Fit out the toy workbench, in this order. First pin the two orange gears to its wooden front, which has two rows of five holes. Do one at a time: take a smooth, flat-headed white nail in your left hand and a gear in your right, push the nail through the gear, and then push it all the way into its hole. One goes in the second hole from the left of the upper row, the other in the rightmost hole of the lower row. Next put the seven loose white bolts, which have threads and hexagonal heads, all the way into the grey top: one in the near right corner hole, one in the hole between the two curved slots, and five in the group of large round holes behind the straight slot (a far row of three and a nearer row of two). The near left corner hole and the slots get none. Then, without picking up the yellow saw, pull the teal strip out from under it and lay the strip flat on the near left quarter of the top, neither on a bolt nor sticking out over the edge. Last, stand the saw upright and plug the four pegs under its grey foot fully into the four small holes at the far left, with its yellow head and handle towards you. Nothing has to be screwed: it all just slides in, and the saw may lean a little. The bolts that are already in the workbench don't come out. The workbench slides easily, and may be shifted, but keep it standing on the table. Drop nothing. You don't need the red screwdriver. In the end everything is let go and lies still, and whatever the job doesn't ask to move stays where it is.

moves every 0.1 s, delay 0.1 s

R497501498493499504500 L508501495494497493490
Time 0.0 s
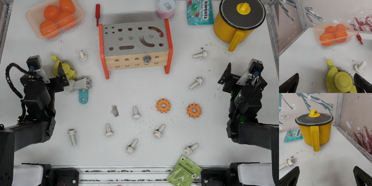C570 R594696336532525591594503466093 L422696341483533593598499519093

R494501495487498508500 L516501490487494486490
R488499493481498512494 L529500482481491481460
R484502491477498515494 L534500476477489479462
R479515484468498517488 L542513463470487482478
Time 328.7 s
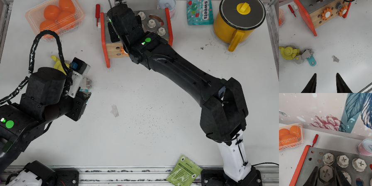C570 R488674374478553582597502524029 L463667306534578552585498448032

R500507498499499497490
R501507498
R501507498
R501507498
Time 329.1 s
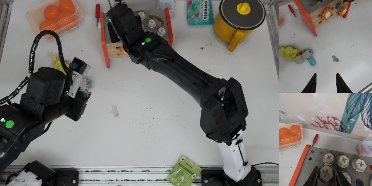C570 R488674374478553582597500525029 L463667306534578552585498448032

R501506499
R500505499
R500505499
R501504499
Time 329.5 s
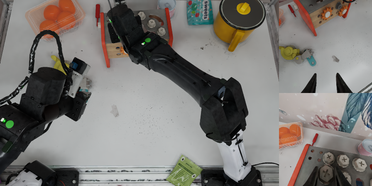C570 R488675374479553582597500525029 L463667306534578552585498448032

R501504499
R500503499
R501503499
R501503499
R500503499
R501503499
R500503499
R501503499
R501503499
R501508499501500501490
R501514499503500503490
R502516499503500503490
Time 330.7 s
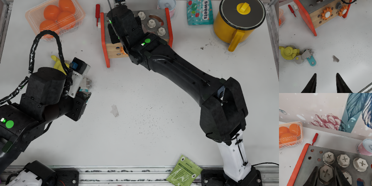C570 R488679373479554581597500525029 L463667306534578552585498448032

R501506500503500504490
R499497501503500503490
R501499499
R503499495
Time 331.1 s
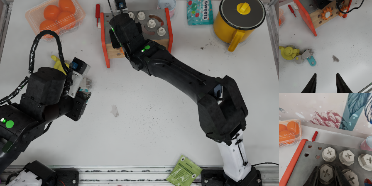C570 R488682374478551583597501525029 L463667306534578552585498448032

R504499491
R507499484
R509498478
R512499474
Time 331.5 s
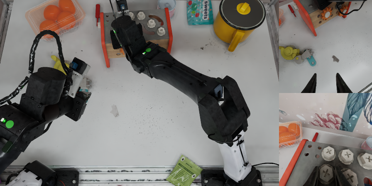C570 R489682373476548584597503525029 L463667306534578552585498448032

R512498472497500498490
R511498470497501498490
R511497470498501498490
R509497473
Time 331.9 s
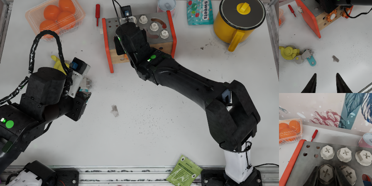C570 R492682367476549584597502526029 L463667306534578552585498448032

R508497476
R506497482
R505497486
R505497489498502499490
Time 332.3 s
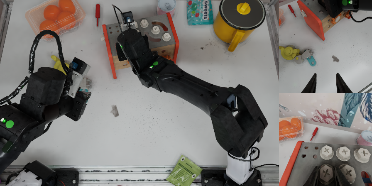C570 R493682363476549584596502526029 L463667306534578552585498448032

R504497490497501499490
R504497490497501499490
R504497490497501499490
R504497490497501499490
R504497490497501499490
R504497491
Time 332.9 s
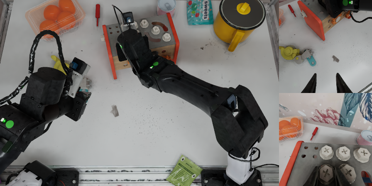C570 R493682362477550583597502526029 L463667306534578552585498448032

R503497493
R502497497
R501497500
R500496501
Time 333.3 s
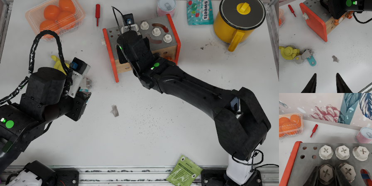C570 R493682360477552582597501526029 L463667306534578552585498448032

R501496501
R500496501
R501496501
R500496501
R500497501
R500497501
R500497501
R500497501
R500497501502501501514 L493516504495491501509
R500496501502501501510 L486533507489482502509
R500496502502501501509 L478556512484473503510
R501496504 L472570516483467504505
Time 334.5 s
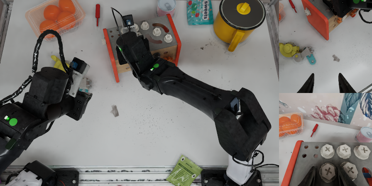C570 R493682359478552582597501526038 L461675307527583548590496457043

R502486501 L470575518485464504500
R503475497 L472571521489465504500
R511467480498497499500 L478560521494470503500
R517462464496493498500 L483550521497475503500
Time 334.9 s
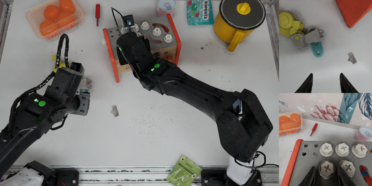C570 R495679357479554582597500526038 L453700311507593536599498488045

R525477445493487496500 L489535519501483502500
R529500433490483495500 L493526517503489501500
R529525427487481492500 L494515511504493501500
R527535428486480492500 L494508506503495501500
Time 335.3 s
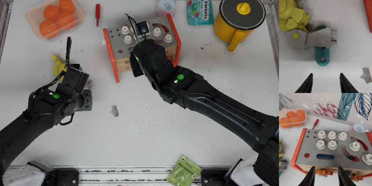C570 R507673337472560575594499535038 L452709315502593536600498499045

R524536430486479493500 L494504503502496501500
R523533433486479494500 L493504501500496502500
R517526445488481496500 L492505499499497502500
R511522455489483496500 L492505498499497503500
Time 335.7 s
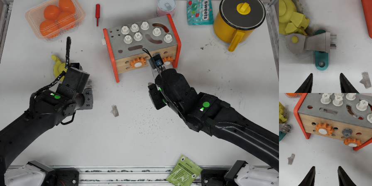C570 R517684314466573560587499550038 L453709316503592538600497500045

R502514473492487498500 L492505498499497503500
R496508486495491499500 L493505498499497503500
R493503495498493500500 L493505497499498502500
R492501498499495501500 L493505497499498502500
